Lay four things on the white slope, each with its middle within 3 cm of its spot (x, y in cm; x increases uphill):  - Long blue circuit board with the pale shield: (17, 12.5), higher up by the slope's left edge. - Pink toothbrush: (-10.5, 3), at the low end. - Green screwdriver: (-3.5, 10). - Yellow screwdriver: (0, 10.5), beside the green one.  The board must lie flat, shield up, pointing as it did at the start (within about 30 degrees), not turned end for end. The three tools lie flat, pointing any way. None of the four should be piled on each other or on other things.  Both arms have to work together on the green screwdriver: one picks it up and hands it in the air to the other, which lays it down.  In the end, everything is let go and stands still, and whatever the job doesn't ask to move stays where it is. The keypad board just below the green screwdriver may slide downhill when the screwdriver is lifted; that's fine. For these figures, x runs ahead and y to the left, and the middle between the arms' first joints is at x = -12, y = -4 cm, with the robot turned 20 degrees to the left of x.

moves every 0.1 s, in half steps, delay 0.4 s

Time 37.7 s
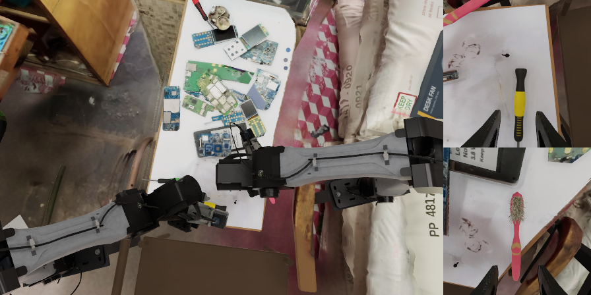C578 R531700271512598514591484537044 L494705251553584504476520405040

L504498501
R500514500 L506510499
R500526500500502500500 L509520498
R502530498 L505528495
R504520499 L499524496
R502516500 L492524498
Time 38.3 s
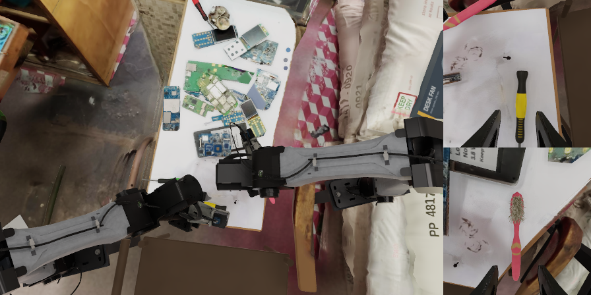C578 R531700271511598514592484537044 L495705252554584504476521405040

R502514502 L490524500
R504518503 L488526500
R503518505 L486530499
R503518507 L484532499
